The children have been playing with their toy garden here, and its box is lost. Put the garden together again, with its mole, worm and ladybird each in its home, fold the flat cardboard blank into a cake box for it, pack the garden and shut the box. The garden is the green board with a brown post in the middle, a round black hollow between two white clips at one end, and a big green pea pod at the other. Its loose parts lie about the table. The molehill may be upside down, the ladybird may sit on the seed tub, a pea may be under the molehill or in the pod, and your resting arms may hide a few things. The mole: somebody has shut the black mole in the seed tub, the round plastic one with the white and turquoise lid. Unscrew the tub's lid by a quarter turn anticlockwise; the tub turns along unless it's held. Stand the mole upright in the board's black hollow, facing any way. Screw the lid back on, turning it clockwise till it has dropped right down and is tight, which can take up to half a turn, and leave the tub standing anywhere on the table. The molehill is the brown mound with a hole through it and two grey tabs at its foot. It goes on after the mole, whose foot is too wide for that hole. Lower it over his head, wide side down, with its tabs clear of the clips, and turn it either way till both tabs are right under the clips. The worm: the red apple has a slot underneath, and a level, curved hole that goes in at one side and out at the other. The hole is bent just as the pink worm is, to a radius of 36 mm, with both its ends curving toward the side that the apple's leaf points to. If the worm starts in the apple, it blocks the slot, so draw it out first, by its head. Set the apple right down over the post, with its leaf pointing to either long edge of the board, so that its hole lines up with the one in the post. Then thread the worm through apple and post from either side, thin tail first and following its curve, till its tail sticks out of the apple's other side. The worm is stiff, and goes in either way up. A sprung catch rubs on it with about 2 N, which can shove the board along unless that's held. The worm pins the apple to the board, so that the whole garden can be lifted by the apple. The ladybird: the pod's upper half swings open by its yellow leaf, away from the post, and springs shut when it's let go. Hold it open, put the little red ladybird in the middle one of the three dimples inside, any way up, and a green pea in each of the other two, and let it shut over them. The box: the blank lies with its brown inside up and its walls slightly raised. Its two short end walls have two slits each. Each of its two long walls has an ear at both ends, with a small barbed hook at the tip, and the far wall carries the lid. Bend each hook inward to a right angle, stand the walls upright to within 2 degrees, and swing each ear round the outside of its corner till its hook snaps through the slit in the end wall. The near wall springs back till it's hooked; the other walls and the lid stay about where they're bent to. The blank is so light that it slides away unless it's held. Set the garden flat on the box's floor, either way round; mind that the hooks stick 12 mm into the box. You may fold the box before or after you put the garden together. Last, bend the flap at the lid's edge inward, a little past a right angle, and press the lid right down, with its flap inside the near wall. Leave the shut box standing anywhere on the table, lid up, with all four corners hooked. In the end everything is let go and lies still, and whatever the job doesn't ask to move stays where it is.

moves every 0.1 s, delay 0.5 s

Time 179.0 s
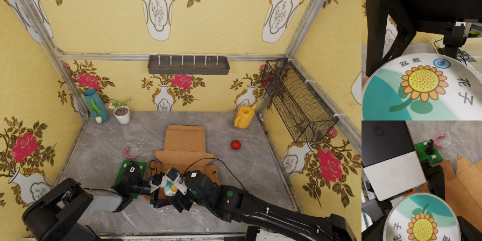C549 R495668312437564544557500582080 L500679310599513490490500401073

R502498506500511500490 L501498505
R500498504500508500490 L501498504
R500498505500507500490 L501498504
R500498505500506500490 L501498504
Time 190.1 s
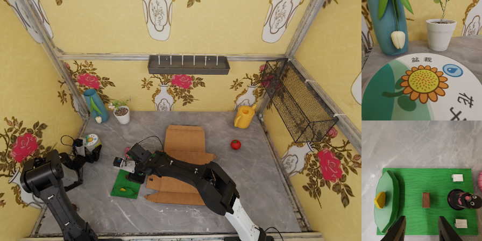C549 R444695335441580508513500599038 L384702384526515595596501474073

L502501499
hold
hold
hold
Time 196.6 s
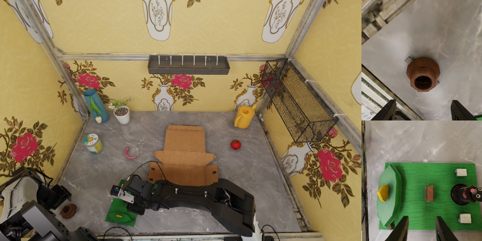C549 R449696306442581509515500599031 L381695300500600500554500584062

R502500502
R502501502
R501501501
R501501501
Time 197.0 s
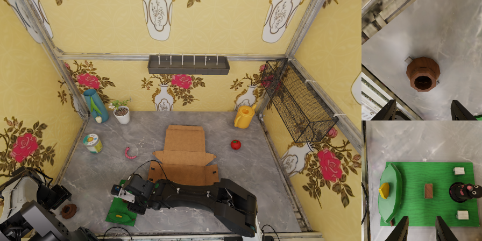C549 R450695306442581509515500599031 L381695300500600500554500584062

hold
hold
hold
hold
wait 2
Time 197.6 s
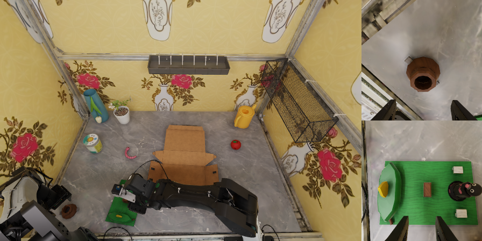C549 R451695307442581510516500599031 L381695300500600500554500584062

hold
hold
R507493507500501498500 L497506503501500501500
R514486515500502497500 L493512506502500503500
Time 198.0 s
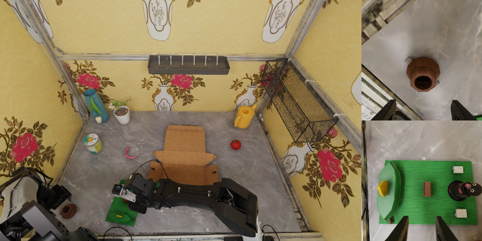C549 R451695307442581509515500599031 L381695300500600500554500584062

R517477525500503497507 L494518505502501502500
R515468531501504499507 L498524502
R512463532502504501505 L501527500
R507473520 L501521499
R510477520501502499505 L503518498
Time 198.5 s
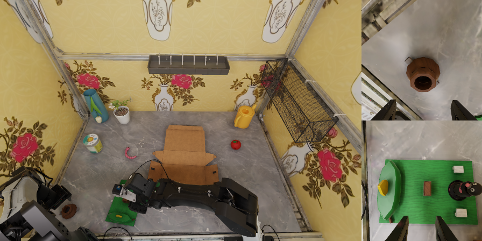C549 R453695308443582509515500599031 L380696301498600501554500584062

R512480524500502499500 L504516497498501498500
R515476531500503499500 L507518494497501497500
R511480525501503499500 L506515494497501497500
R513481523501503499505 L506513495497500497500
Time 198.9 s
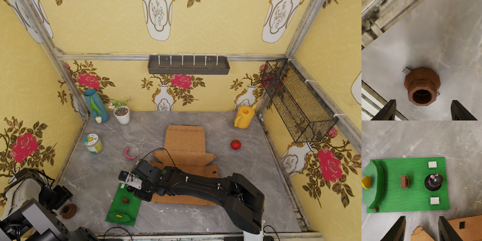C549 R458685319443581513521499598039 L379701302497600502554500584062

R515482523500503499505 L505511496497501497500
R519479529500504499500 L506511495497500497500
R514480525501503500500 L506511495497500497500
R516481525501503499505 L506510495497500497500
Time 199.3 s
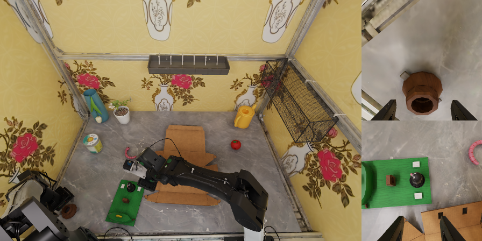C549 R462680329445582516526498597043 L379704301497600502555500584062

R518484523500503498505 L506509495498500497500
R522483528499503498500 L506509495498500497500
R517487522500503499500 L506509495497500497500
R520491522499503498505 L506508495497501497500
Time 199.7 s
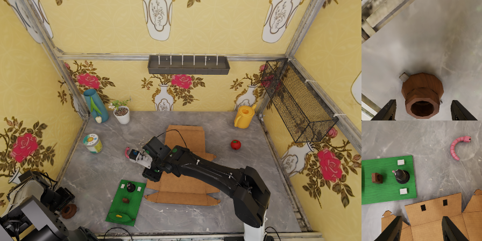C549 R468676337447582519530498595047 L379705301498600502555500584062

R521495521498503497505 L505506496498500497500
R525491526498504497500 L503504497
R518493522499503498500 L502502499
R521499522498503497506 L501501499500501500468
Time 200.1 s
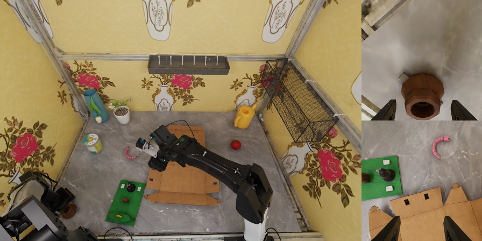C549 R474670346448582523535496594051 L380705301498600501555500584062

R523505520496503496506 L501501499500500500468
R527503524496503496500 L500500500500500500483
R519505520496503497500 L500500500500500500487
R522507520495503496505 L500500500500500500487
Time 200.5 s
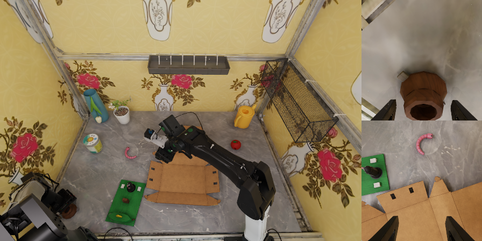C549 R482666354450583526540495592055 L381707300500600500555500584062

R524510518495503496505 L500500500500500500487
R529509522495504496500
R522509517495503497500
R524509518495503497505
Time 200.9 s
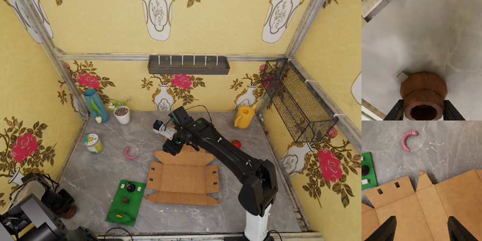C549 R491663362453583528545495589061 L381707300500600500555500584043

R525511517494503497505
R531511519494503497500
R524511515495503497500
R526513514494503497506 L503494497499500499490
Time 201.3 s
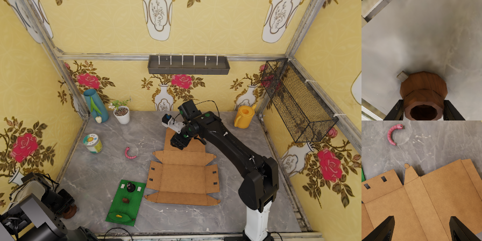C549 R500663368456585529549496587065 L381707300500600500555500584043

R527513513494503498506 L506488494497500497490
R532514516493503498500 L508483493496500496490
R525513513494503498500 L507483494497500497490
R527514512494503498500 L510478497498503498491
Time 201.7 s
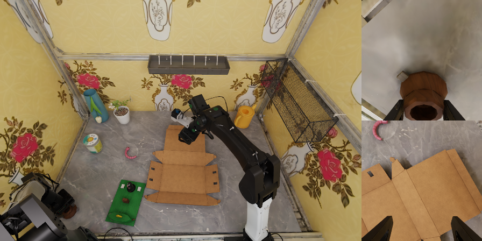C549 R510663374459586530554497584069 L381707300500600500555500584043

R528516510493503498500 L513472502499506499491
R534517512493503499500 L514466506500508501491
R526516510494503499500 L510472505501507501490
R528518509493503499500 L515475505501508501490
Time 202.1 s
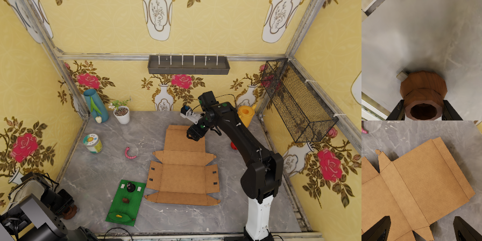C549 R521663379462588530558498581075 L382705299503600497555501584040

R528519507493503499500 L519476507500510500490
R533520509492503499500 L523473512501513501490
R526518507493503500500 L515477510502509502490
R528520506493503500500 L517479508502508501490
